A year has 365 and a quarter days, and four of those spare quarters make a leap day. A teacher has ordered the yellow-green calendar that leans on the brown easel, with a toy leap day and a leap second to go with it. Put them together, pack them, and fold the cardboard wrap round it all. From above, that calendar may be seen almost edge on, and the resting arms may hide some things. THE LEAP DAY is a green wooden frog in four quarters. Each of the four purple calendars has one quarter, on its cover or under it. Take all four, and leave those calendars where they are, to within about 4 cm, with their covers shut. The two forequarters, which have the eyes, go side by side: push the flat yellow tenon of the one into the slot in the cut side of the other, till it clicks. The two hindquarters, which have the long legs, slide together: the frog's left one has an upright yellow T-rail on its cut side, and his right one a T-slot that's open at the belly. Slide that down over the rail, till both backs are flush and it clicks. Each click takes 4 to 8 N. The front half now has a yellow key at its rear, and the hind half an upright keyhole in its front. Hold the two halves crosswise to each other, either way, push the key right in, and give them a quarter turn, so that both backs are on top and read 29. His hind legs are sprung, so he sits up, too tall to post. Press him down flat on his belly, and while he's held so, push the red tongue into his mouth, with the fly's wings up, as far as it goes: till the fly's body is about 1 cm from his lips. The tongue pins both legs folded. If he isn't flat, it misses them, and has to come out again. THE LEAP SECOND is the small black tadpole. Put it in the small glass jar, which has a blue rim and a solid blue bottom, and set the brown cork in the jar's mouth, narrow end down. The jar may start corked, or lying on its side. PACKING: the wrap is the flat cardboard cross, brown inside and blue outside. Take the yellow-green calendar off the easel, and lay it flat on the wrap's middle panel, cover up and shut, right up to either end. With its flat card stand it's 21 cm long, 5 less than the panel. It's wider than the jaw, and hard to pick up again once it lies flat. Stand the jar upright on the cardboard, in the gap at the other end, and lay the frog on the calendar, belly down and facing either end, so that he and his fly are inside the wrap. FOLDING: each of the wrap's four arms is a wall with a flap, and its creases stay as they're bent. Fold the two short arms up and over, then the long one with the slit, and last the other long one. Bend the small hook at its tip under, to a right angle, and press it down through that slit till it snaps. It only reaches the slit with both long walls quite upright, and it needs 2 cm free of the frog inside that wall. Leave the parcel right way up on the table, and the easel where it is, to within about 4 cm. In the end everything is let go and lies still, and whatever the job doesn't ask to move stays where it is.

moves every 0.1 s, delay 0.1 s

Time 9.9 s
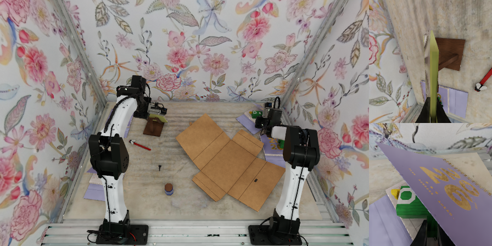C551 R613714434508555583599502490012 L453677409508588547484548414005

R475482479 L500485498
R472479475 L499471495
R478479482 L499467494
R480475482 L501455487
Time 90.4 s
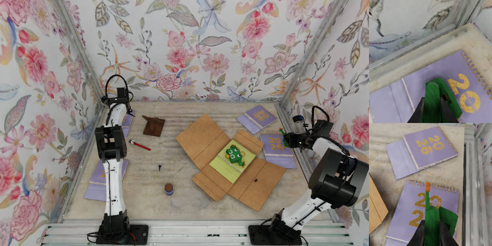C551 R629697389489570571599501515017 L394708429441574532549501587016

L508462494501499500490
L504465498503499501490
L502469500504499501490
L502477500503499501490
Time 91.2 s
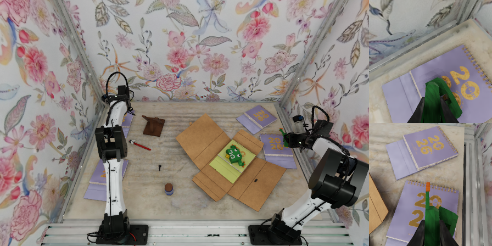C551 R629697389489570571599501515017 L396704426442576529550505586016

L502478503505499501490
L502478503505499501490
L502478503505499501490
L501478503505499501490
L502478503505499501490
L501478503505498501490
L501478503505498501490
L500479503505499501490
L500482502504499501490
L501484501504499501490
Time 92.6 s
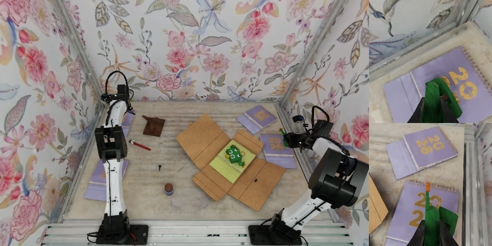C551 R629697389489570571599501515016 L396702426442576530550504587016

L501486502504499501490
L501488502503499501490
L500489502503499501490
L500490502503499501490
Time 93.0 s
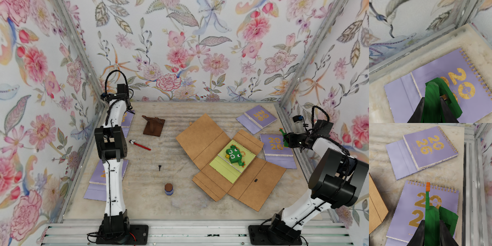C551 R629697389489570571599501515016 L396701426442576530550503587016

L501490502503499501490
R479487498493502505490 L509474494506506502490
R459475495487504509490 L519458487508514503490
R450467494485505511490 L523444486511517503490
R453461491486507510490 L523431499518518504490
R462464486486509510490 L521437504518517504490
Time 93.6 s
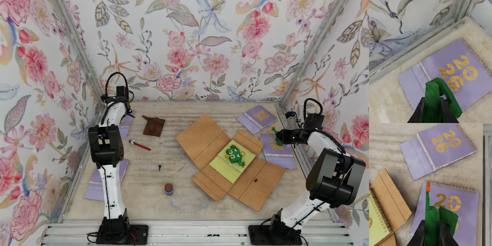C551 R619695389483576563598509516016 L400697418444576533557505582016

R465470483484510510490 L520453498514516504490
R465474482483510510490 L521461495512517504490
R464476483484509510490 L521464494511517504490
R463478483484509511490 L523459494513517504490
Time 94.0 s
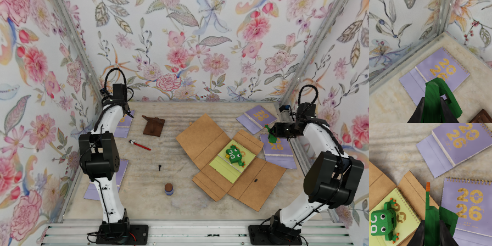C551 R605685387478583552597522508016 L406679414449568553570496572016

R462480483483509511490 L524455495515518505490
R465484485483508510490 L522458495514517504490
R464485485483508511490 L522460495513517504490
R463487484482508512490 L522462495513517504490
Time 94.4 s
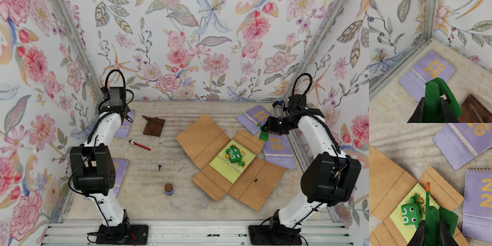C551 R592679385471586542595532499016 L412668408457560567580492560017

R462485484482507512490 L523465493512517504490
R459482484482507513490 L526465492513518504490
R457482484482507513490 L526462491514519504490
R461485483483507512490 L525465492513518504490
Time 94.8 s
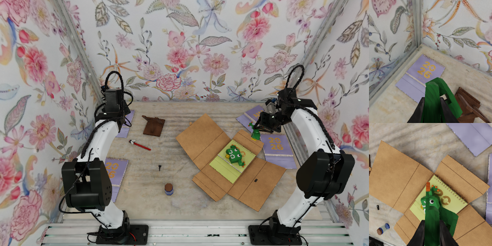C551 R580674383465588531591540489016 L418659402466553578588490546017

R460485483482507512490 L525465492514518505490
R459485483482507512490 L527465491514519505490
R462485485483507511490 L525470491512517504490
R460486485483507512490 L525469491513517504490
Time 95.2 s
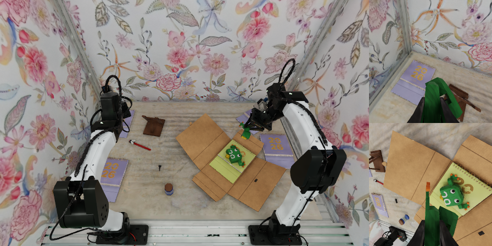C551 R567670380457588521585547478016 L424651396476544587594489532017

R458485486483507513490 L525469491513518504490
R458485488484507513490 L525473490513518504490
R455485489485507513490 L525472489513518504490
R455485490485507514490 L524472488514517504490
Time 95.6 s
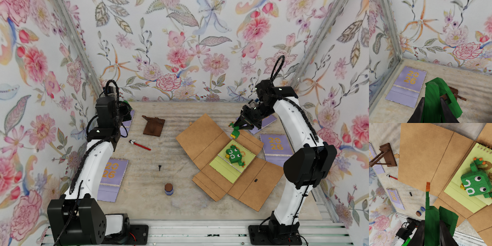C551 R556667378449585513580552469016 L429645392487537592598490518017

R455484491485507514490 L523472488514517504490
R455485489483506514490 L523472487514518505490
R454487486481506514490 L523471485515519505490
R463489486483505511490 L518475488513516505490
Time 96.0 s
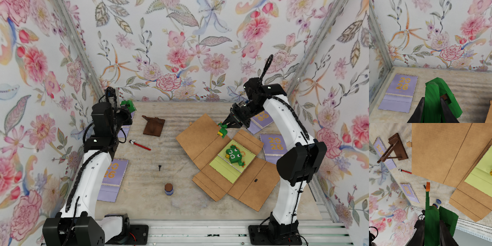C551 R540664377439579504570557457016 L436639385502527596600492501017

R463490483482506511490 L523476485514518505490
R462489483480506512490 L528476482516521506490
R456492482479507513490 L531478478516522506490
R452496484478507513490 L531476478517523506490
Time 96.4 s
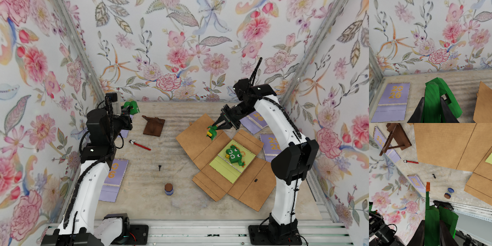C551 R528662372431573495562555444016 L442635379516517597599496484017

R460498488482506511490 L526477483515519505490
R461495490483506512490 L526481484514519505490
R460491491484506513490 L527485482514519505490
R463489492486506512490 L524487483513517505490
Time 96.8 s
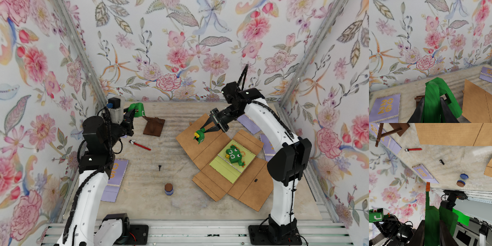C551 R515662368424564487553549431016 L449631372533508594594502467017

R460486493486506515490 L526486479515519505490
R459484497486508517490 L528485476517521505490
R471482499491506514490 L533488472518524506490
R483475499497504511490 L537489469518526506490
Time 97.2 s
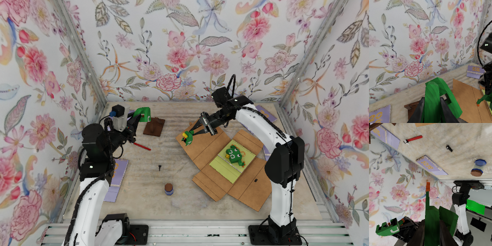C551 R504665366418554483544541420016 L457631365548500588587509452017

R493470499502502509490 L539491466519527507490
R498474497503500507490 L540493464519528507490
R500477495503500505490 L539497464519527507490
R501480494503499504490 L536499464519526506490
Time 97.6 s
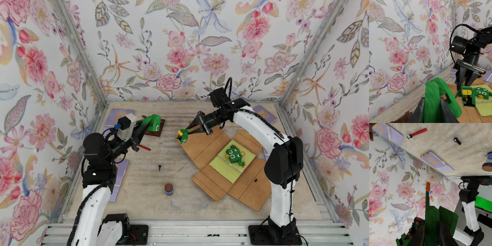C551 R500664367414549484539541418016 L467631356567492573573520435017

R501480494503499504490 L534504465519526506490
R501480494503499504490 L532508466518525506490
R501480494503499504490 L528511470517523505490
R501480494503499504490 L524513476515519505490
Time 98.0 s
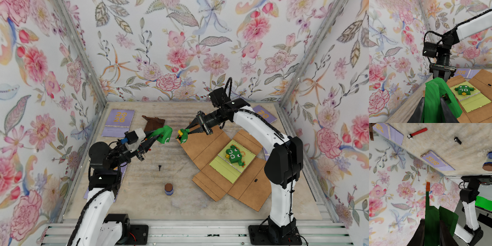C551 R500664367414549484539541417016 L476634347582488556557531424017

R501480494503499504490 L519513481513515504490
R501480494503499504490 L515510485511512503490
R501482494503499503490 L513506493508508502490
R501487496502499503490 L511503500507506501490
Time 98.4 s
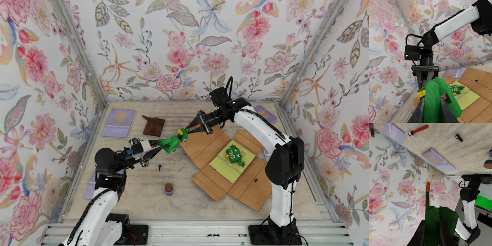C551 R500661366414548484538543418016 L483640340591486539541541419017

R501495498 L510500504506504500490
L508500506505502500490
L508500506504502500490
L507498506505501499490
